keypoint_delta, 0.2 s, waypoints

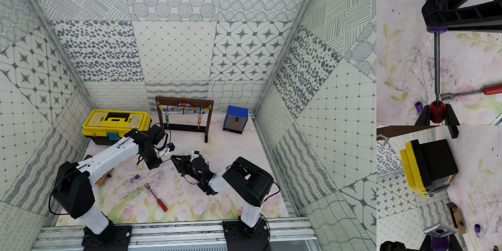R -61 757 407, -77 20 61, 2 96 -29, 16. L -145 737 364, 12 99 7, 52 -1 -86, 17. Camera 876, 1 77 64, 100 -2 0

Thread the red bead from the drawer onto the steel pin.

R500500500500514496500484505 L504500503492500512507500488
